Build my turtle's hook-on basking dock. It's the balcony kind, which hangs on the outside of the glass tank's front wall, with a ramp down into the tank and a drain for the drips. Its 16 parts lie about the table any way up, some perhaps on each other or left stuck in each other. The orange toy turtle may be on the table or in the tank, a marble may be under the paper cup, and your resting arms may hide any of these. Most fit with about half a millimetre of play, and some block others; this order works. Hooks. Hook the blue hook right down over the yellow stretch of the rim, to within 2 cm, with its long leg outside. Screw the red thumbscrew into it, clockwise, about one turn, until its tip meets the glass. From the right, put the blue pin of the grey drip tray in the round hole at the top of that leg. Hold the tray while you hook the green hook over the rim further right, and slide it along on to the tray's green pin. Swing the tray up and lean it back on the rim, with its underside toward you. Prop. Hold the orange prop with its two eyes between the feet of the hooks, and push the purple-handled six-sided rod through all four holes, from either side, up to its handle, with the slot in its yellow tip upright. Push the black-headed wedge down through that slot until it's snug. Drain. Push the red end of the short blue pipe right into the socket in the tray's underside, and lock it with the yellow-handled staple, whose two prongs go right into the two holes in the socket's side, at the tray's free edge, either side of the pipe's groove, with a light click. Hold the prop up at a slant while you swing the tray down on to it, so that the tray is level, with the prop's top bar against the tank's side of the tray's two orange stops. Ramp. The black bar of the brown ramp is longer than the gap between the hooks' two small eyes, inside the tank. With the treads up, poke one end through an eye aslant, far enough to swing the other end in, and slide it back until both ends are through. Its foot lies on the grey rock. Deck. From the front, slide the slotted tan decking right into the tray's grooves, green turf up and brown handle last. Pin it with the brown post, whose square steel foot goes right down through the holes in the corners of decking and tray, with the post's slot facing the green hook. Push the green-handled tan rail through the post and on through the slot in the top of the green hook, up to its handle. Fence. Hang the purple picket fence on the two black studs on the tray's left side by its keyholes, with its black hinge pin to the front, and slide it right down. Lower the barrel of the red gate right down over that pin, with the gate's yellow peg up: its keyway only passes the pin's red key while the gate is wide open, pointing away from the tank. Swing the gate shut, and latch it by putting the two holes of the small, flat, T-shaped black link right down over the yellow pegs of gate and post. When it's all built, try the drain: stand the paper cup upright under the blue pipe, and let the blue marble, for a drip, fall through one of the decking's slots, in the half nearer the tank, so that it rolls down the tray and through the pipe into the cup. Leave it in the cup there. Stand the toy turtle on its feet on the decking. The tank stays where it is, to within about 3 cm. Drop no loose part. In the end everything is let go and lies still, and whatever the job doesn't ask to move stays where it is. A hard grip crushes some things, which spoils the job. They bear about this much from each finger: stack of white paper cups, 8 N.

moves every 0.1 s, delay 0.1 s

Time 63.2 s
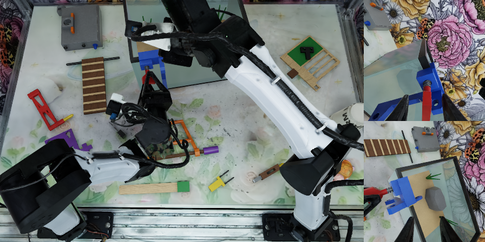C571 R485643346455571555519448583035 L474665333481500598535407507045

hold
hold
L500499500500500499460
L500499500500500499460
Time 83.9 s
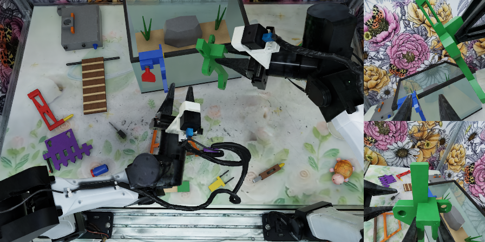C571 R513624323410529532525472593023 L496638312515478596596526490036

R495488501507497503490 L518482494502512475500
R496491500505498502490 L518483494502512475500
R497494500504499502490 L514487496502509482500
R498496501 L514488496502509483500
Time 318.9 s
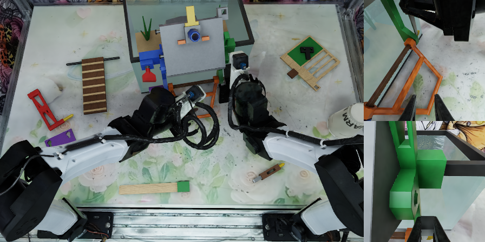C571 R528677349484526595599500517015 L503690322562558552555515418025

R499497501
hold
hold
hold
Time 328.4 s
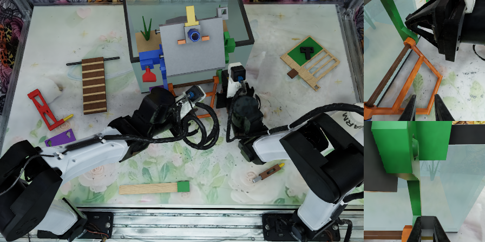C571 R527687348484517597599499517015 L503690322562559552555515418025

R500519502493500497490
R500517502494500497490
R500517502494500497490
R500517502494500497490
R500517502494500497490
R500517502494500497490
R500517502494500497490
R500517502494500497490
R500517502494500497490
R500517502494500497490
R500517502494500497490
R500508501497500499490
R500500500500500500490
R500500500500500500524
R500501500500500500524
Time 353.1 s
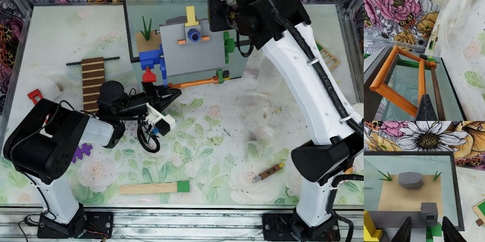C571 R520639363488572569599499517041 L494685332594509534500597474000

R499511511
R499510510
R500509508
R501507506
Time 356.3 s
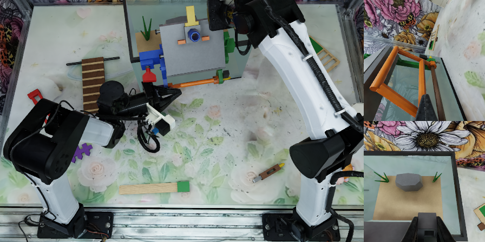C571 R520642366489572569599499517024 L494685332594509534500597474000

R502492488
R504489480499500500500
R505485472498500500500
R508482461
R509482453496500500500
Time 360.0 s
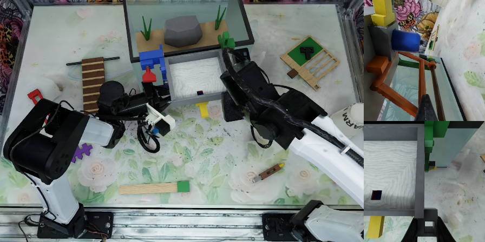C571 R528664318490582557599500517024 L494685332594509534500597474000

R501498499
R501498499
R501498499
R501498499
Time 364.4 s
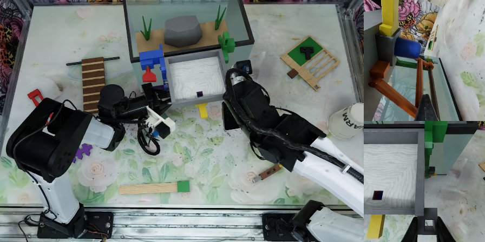C571 R528667318489571569599499517033 L493687331593509534500597474000

R500495496500500500512 L472496489
R500489493 L472488490503501499500
R501487491 L481483491506503499500
R504482490 L491484492506504499500
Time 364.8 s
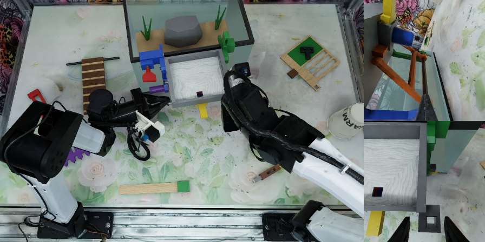C571 R527668316488573568598498519045 L484689328592511537500595470000

R505478490 L498487494506504499500
R505476491502502502500 L500490496505503500500
R504478492502502502500 L500491498505503500500
R505480493502502502500 L500491498504502500500
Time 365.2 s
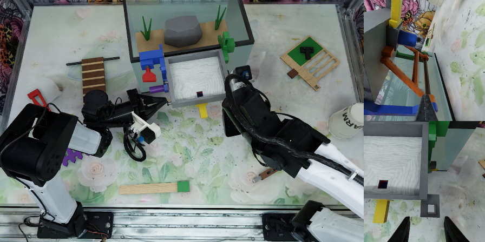C571 R528665313488573568598498519045 L483688327593511536500596471000

R504482493 L500491498504502500500
R504481493501502502500 L500492499503502500500
R504480494502502502500 L500496500
R504482496502502502500
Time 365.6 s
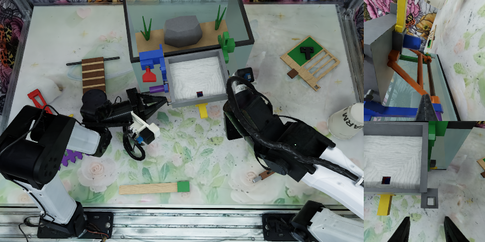C571 R528663311488573567598498519045 L483686327594509534500597474000

R504485498502502502500
R503486499502502502500
R502487500502502502500 L500499502
R502486500502502502500 L500498502
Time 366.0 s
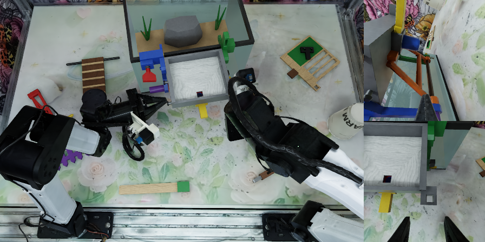C571 R529662310488573567598498519045 L483687327594510533499596473000

R502486501502502502500 L500498502
R501488501502501502500 L500498501
R502493500
R501498499
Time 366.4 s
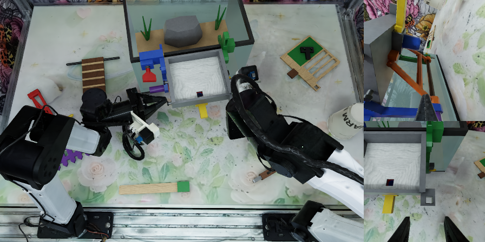C571 R529659311488571569598500518045 L483686327594510534499596474000

R501500500
hold
hold
hold
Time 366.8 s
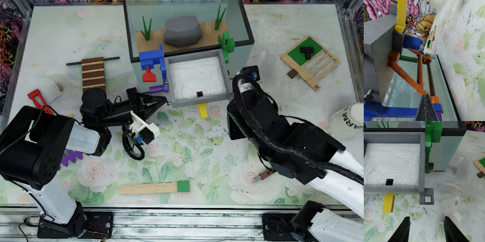C571 R529659310488571569598499518045 L483686327594510534500597474000

L494500495494495499523
L488499490487491497523
L482500485481487497540
L480503485477484496525
L479507486475483496536
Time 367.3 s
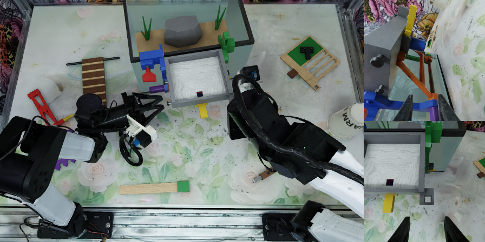C571 R529659310488571569598499518045 L480683322591511539504593465046

L478510486473482496524
L477512486472481496535
L477512486473480495524
L476515486472480495513
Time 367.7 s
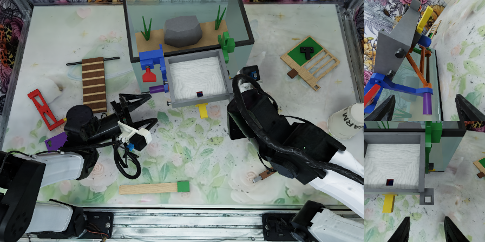C571 R529659310488571569598499518045 L474680317585515550515584449092

L476518485471480495500
L476518485472479495500
L475519483471479495500
L475523482471479495500
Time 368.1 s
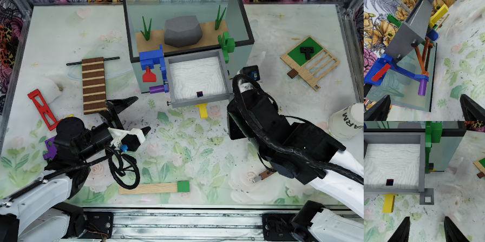C571 R529659310488571569598499518045 L467678312576520562531572438093

L475526481470478495500
L475530480470478495500
L475531480469477495500
L473533485470477495500
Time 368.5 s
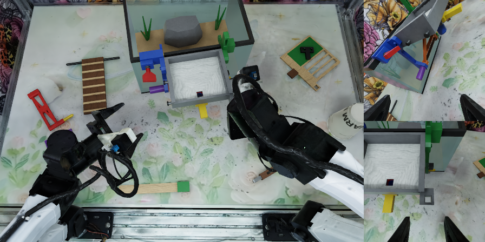C571 R529659310488571569598499518045 L461677307566526570548557434093

L472534489471476495500
L472533498473475495500
L473526505476475495500
L474520514481475494500
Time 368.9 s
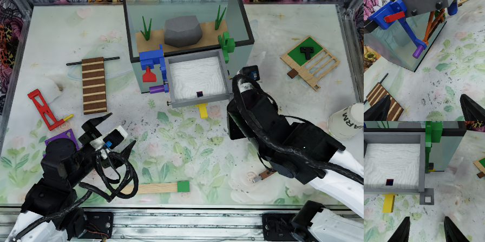C571 R529659310488571569598499518045 L454684304552542575565538434093

L474514520484475493500
L473512524487474493500
L473507527490474492500
L474503530493474492500
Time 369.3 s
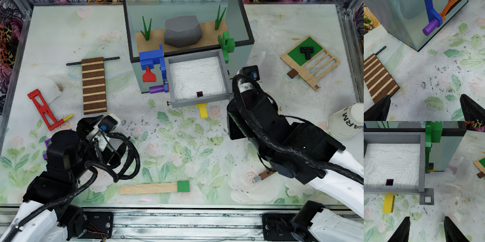C571 R529659310488571569598499518045 L447692309537555575580522444093

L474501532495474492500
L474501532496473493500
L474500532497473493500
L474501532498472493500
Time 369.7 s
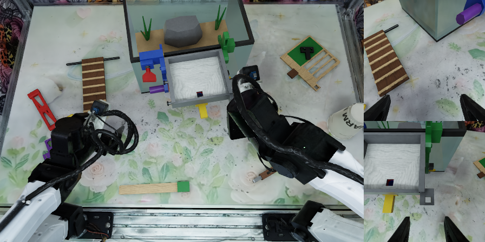C571 R529659310488571569598499518045 L440697316522564574592511463093

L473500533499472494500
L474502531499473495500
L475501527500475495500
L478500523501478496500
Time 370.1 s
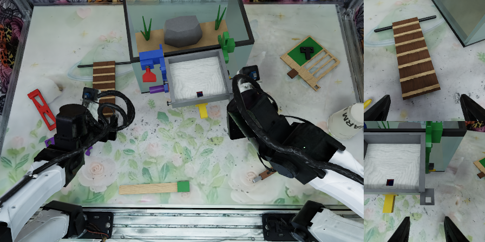C571 R529659310488571569598500518045 L434700324507568573599504486093

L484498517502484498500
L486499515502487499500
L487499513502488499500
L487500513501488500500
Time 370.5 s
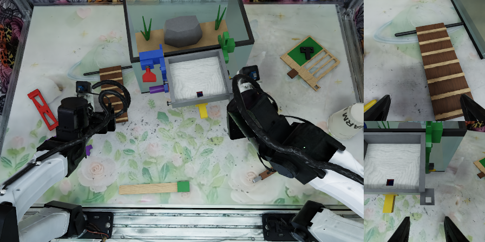C571 R529659310488571569598500518045 L431701327500569573600501499093

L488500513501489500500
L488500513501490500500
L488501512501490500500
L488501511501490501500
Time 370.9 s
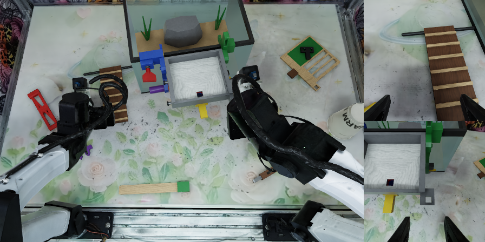C571 R529659310488571569598500518045 L429701329496570571600499507093

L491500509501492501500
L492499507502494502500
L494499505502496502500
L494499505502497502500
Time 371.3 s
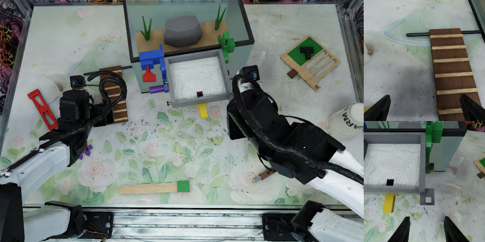C571 R529659310488571569598500518045 L428701330493570571599499510093

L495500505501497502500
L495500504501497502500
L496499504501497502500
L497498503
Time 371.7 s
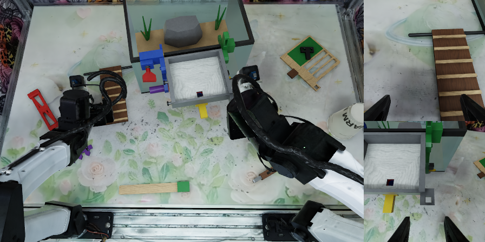C571 R529659310488571569598500518045 L427702331491570571599500513093

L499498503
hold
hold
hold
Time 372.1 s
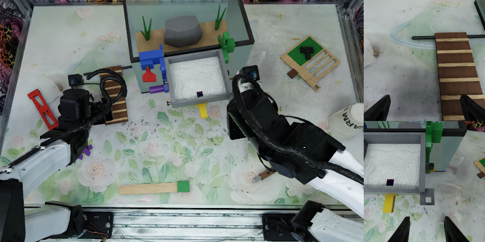C571 R529659310488571569598500518045 L426701332489569572599501514093

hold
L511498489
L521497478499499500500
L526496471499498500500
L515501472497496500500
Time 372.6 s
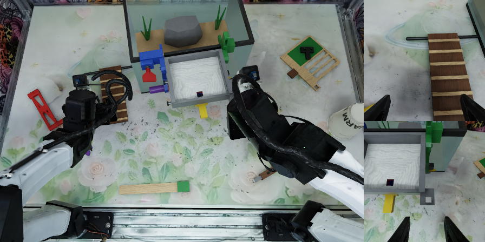C571 R529659310488571569598500518045 L434698330492566574599499511093

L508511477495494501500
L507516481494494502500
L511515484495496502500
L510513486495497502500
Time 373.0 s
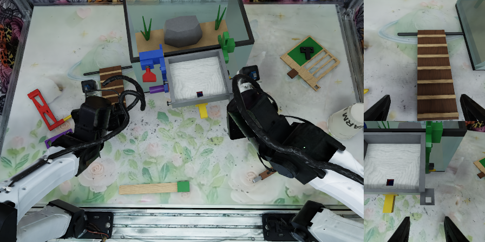C571 R529659310488571569598500518045 L439699325491568573599499514093

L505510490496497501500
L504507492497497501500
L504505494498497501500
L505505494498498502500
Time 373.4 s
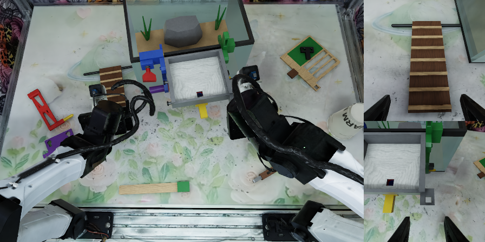C571 R529659310488571569598500518045 L442700324490569572599499515093

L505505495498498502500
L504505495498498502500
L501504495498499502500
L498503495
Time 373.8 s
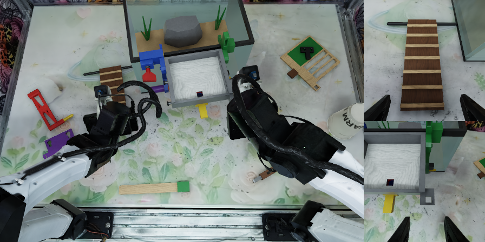C571 R529659310488571569598500518045 L445701323489569572599499516093

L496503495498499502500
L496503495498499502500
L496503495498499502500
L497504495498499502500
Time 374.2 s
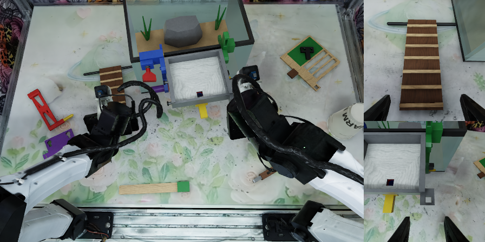C571 R529659310488571569598500518045 L445701323489569572599499517093

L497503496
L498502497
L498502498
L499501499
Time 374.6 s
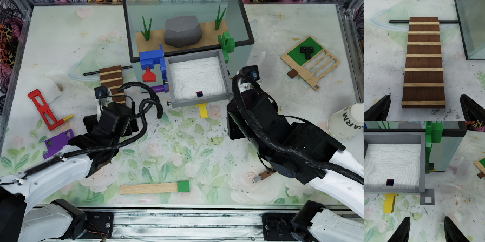C571 R529659310488571569598500518045 L444702322487569571599501517093

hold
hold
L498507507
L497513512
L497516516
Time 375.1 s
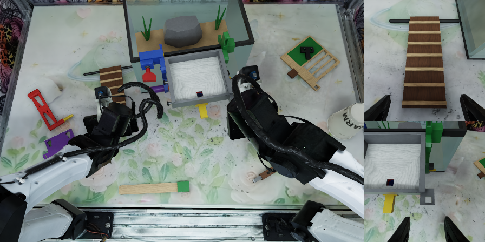C571 R529659310488571569598500518045 L444703323486570570598502518093

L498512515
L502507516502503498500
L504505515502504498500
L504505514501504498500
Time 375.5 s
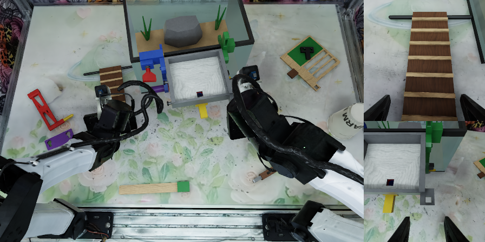C571 R529659310488571569598500518045 L442708326484570569598503519093

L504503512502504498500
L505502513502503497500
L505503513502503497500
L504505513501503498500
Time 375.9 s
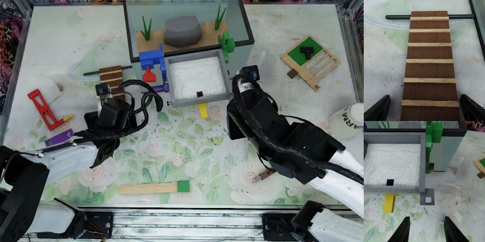C571 R529659310488571569598500518045 L441710328485570570598503519093

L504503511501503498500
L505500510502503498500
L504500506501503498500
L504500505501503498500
